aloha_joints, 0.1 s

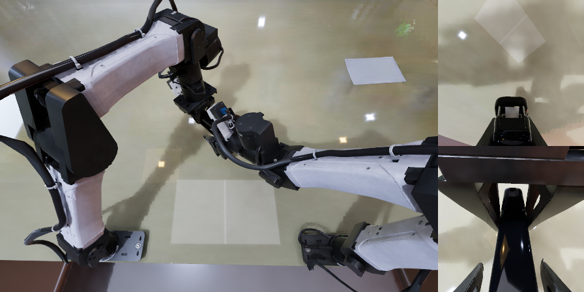R joints 47 102 41 33 1 0, 313 27 84, 61 64 -46, 73 -69 0, 61. L joints -31 129 118 -82 8 -78, 350 66 100, -11 -9 -99, 73 -68 -2, 29. Camera 54 3 555, 40 2 -91, 2 -100 -1
[-0.549, 2.258, 2.059, -1.428, 0.143, -1.364, 0.32, 0.824, 1.777, 0.709, 0.576, 0.013, 0.004, 0.66]

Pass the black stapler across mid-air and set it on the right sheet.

[-0.549, 2.258, 2.059, -1.428, 0.143, -1.364, 0.20, 0.818, 1.797, 0.757, 0.581, 0.006, 0.006, 0.65]
